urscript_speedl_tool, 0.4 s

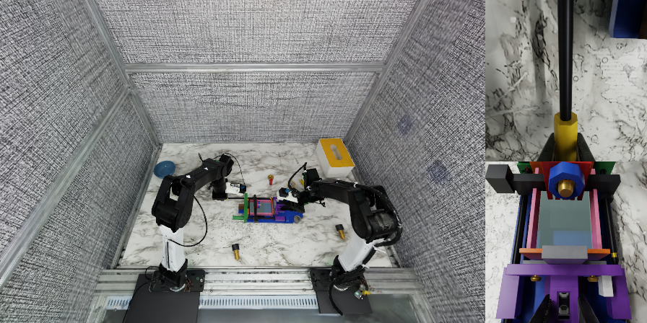R 177 845 431, -73 69 1, 1 0 100, 22. L -105 850 481, 3 100 2, 1 2 -100, 16. Camera 897, -1 77 64, 100 1 0

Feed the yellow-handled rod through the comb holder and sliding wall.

speedl(in_tool([0.004, 0.000, 0.002, 0.00, -0.02, 0.00]), a=5) # right
rq_move(255) # right
speedl(in_tool([0.025, -0.003, 0.000, 0.02, 0.03, 0.00]), a=5) # left
rq_move(255) # left
